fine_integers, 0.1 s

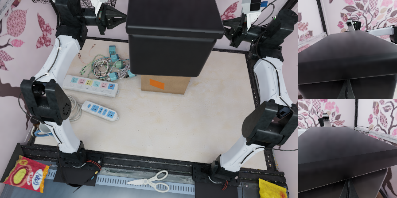R 455 -201 424, 25 97 2, 97 -25 1, 0. L 432 124 437, 7 -100 1, -99 -7 -9, 0. Camera -82 0 841, 46 3 -89, 10 -99 2
45520,-20055,42430,-13707,-10791,-14122,0,43217,12351,43734,12125,-12395,13310,0

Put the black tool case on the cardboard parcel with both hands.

43970,-18791,44775,-13039,-11878,-15172,0,42189,11766,45942,11601,-13192,14634,0
